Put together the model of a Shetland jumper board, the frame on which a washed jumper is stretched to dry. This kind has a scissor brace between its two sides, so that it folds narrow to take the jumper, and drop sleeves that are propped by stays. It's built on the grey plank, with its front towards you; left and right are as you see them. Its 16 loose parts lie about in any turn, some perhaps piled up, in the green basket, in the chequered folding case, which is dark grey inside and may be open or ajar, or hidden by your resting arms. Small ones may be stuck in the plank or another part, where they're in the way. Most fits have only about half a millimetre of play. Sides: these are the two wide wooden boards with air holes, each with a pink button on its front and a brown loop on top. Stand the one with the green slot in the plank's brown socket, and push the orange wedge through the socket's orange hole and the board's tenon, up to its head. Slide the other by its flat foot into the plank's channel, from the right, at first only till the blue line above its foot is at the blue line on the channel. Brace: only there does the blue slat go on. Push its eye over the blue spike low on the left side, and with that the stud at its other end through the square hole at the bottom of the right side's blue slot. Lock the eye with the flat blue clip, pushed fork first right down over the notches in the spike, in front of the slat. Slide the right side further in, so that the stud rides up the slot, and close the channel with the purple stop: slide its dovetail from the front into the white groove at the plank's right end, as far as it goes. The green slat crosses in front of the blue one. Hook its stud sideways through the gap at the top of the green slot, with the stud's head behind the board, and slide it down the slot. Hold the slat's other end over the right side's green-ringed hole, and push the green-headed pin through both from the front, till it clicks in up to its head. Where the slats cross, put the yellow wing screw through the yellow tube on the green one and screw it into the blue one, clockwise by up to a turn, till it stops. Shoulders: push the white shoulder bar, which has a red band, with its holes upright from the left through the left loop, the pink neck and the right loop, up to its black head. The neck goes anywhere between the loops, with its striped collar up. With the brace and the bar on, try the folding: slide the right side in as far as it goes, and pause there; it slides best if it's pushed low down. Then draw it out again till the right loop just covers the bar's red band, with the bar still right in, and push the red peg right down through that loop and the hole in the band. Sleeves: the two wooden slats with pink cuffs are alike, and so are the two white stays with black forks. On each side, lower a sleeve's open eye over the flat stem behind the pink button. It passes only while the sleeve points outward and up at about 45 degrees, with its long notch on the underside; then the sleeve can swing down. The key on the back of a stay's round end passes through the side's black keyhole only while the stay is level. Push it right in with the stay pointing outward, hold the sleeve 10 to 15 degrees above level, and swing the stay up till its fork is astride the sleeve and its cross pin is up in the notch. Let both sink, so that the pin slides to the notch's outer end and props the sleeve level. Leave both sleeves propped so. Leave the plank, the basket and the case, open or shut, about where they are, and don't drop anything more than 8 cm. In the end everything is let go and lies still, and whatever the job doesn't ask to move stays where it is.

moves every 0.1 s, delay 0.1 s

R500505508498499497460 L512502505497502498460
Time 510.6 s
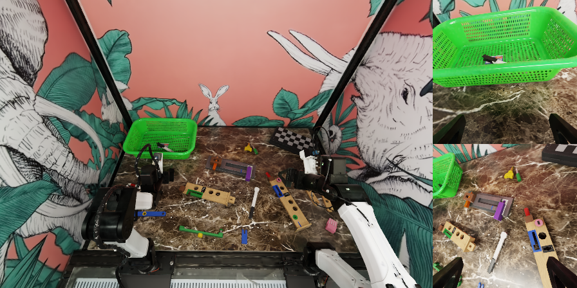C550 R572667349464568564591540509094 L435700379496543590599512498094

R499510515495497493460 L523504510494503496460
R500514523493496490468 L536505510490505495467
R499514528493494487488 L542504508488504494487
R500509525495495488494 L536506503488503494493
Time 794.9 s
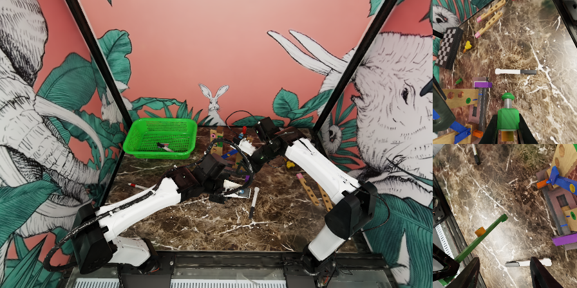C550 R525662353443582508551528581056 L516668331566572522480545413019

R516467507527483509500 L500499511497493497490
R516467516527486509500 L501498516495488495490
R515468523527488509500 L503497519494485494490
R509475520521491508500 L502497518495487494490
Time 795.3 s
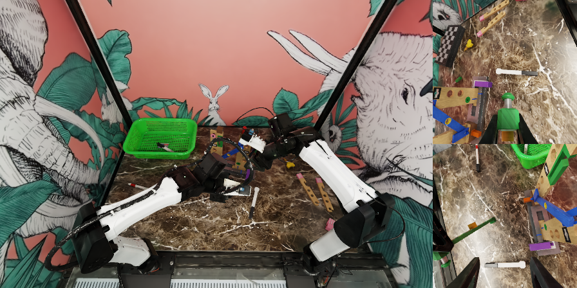C550 R532654359437575521541509591056 L517668333566571523487541410019

R505477525521492508500 L502495519494486494490
R502477528520493509500 L501494521494485493490
R502477532520494509500 L502493521494484493490
R500482527516495508500 L502492517496487494490
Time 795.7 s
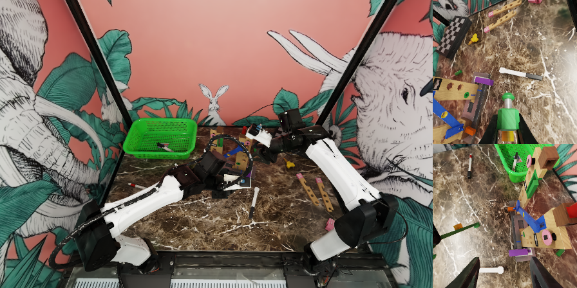C550 R535651366434569529538497593056 L517668336567570526498536407019

R497485524515495506500 L501490516497488494490
R496486521513495506500 L500490517498489494490
R497486520513496506500 L500490517499489495490
R498487519511496505500 L500491516499490496490
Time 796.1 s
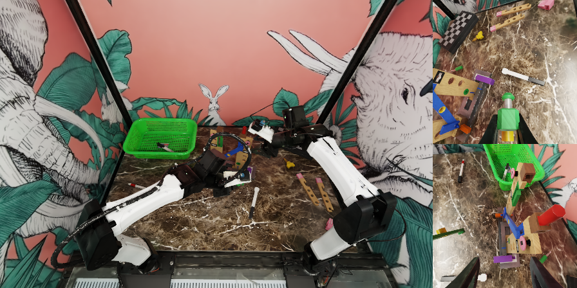C550 R536649373432564536536487592056 L518667338567568528508531405019

R498487516510496505500 L501492514500492496490
R497489513509496505500 L500491514500492497490
R498489512508497505500 L500490515501492497490
R498489511508497504500 L500490514501492497490
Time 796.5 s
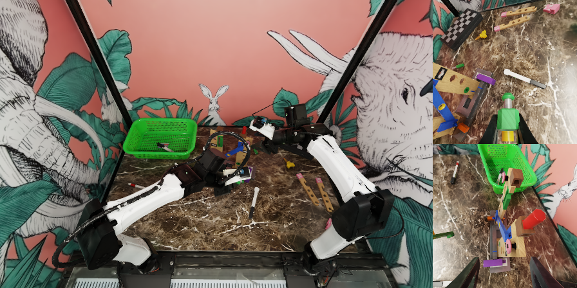C550 R537648378430560539535481592056 L518667339568568529514527405019

R498491511508497504500 L500489515501493496490
R497491509506497504500 L500489514502493497490
R497491506505497504500 L500489513502495497490
R496492503504497504500 L500490511503496498490
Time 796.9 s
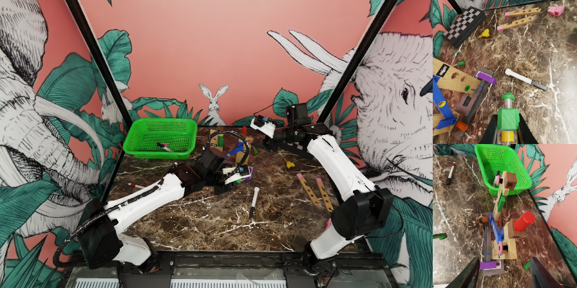C550 R538647380430558541535477591056 L518667340567567530518525405019

R496492502504498504500 L500490510503496498490
R496492502503498503500 L500490510503496498490
R497493501503498503500 L500490510503496498490
R497494500502498503500 L500491509503497499490
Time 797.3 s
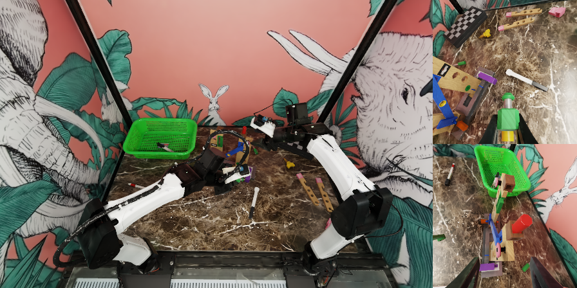C550 R537646381429556542535476591056 L518667341567567531519525405019

R498495500502499502500 L500492507503498499490
R499497500 L500495504
L500499502
hold
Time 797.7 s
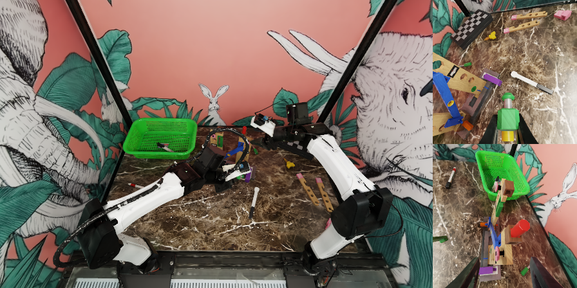C550 R537645381427554542534475591056 L518665343567565535521528406019

hold
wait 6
R506497511507499500500 L500498507496494496490
R510493522514498500500 L500496514493488493490
R513489526519497500500 L499494521490483489490
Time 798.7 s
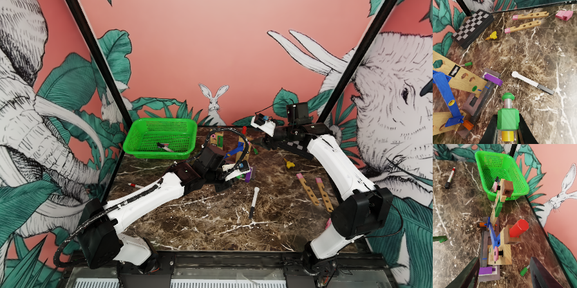C550 R538644383427552545534471589056 L518665345567565536526525407019

R511489525520496499500 L500492524489480487490
R507492519518496498500 L499491525489478486490
R505493514515496498500 L499490525490478485490
R504495510512496498500 L498491526490477485490
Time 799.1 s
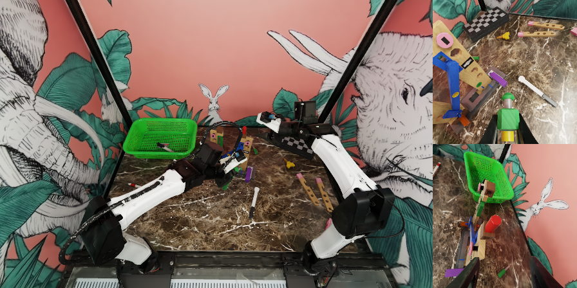C550 R542641389427545551532457584056 L518664351566562541543513411019

R504494507510497498500 L497492527490477484490
R502497505507497498500 L496494527490477484490
R500499503504498499500 L496494527490477484490
R499500502503498500500 L495496526491478483490
